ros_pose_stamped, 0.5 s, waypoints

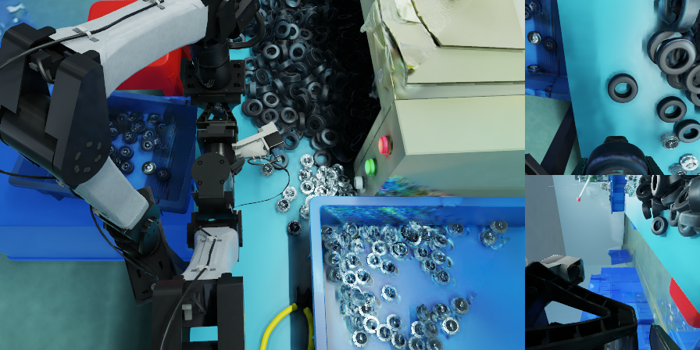R 215 389 116, 35 94 -1, -1 -1 -100, 53. L 217 394 115, 0 -1 -100, 94 -34 0, 38. Camera 142 -8 744, 14 36 -92, 93 -37 0
right_pose: {position: {x: 0.2150, y: 0.3888, z: 0.1157}, orientation: {x: -0.699, y: 0.128, z: -0.120, w: 0.693}}
right_gripper: {position: 0.0526}
left_pose: {position: {x: 0.2167, y: 0.3935, z: 0.1155}, orientation: {x: 0.819, y: 0.573, z: -0.003, w: 0.002}}
left_gripper: {position: 0.0375}

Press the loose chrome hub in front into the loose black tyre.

right_pose: {position: {x: 0.2156, y: 0.3905, z: 0.1109}, orientation: {x: -0.705, y: 0.128, z: -0.120, w: 0.687}}
right_gripper: {position: 0.0000}
left_pose: {position: {x: 0.2164, y: 0.3931, z: 0.1148}, orientation: {x: 0.819, y: 0.573, z: -0.004, w: 0.003}}
left_gripper: {position: 0.0264}
